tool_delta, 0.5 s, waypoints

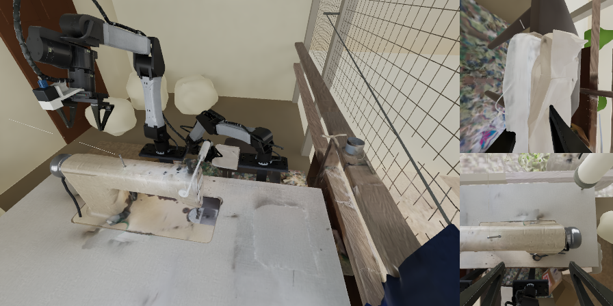R -395 291 485, -7 89 -46, -99 0 17, 93. L -69 856 1021, 70 62 36, 68 -73 -6, 35. Camera 603, 0 63 78, 100 0 0

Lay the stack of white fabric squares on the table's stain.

R500500500 L508499495505500504465
